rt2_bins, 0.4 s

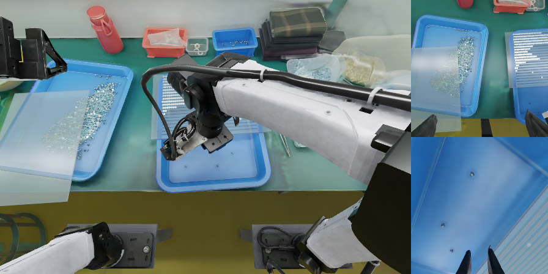R 248 0 71, 1 7 -100, 83 56 5, 15. L 276 275 311, 49 0 -87, 1 -100 1, 92. Camera 50 1 552, 40 0 -91, 0 -100 0

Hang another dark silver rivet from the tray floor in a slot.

0 105 111 113 118 132 180 214 128 128 128 128 128 128 0
